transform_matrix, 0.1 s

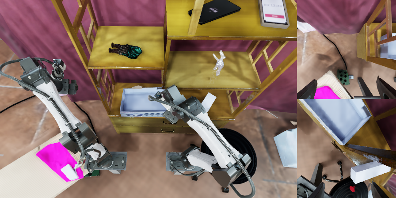R 207 -126 229, 46 2 -89, 70 -62 35, 69. L 275 381 312, 49 -1 -87, -1 -100 0, 92. Camera -163 -16 983, 49 1 -87, 2 -100 -1
right matrix: 0.544 0.703 0.457 0.207 0.784 -0.620 0.020 -0.126 0.298 0.347 -0.889 0.229; gripper: 0.069
left matrix: 0.869 -0.009 0.494 0.275 -0.007 -1.000 -0.005 0.381 0.495 0.001 -0.869 0.312; gripper: 0.092

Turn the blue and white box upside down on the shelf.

right matrix: 0.452 0.749 0.484 0.223 0.857 -0.515 -0.004 -0.100 0.246 0.417 -0.875 0.208; gripper: 0.063
